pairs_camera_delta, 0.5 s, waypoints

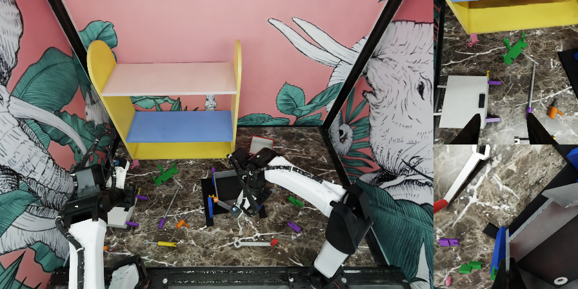R 129 206 790, 2 65 76, -72 -52 46, 3. L -298 154 730, 6 0 100, 100 7 -6, 49. Camera 878, 0 -64 -77

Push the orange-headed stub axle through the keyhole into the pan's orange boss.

R: position x=-3 y=+1 z=+0 rotation rx=+1.1 ry=-1.2 rz=+0.8 grip=-3 | L: position x=+0 y=+0 z=+0 rotation rx=+0.0 ry=+0.0 rz=-0.1 grip=-1
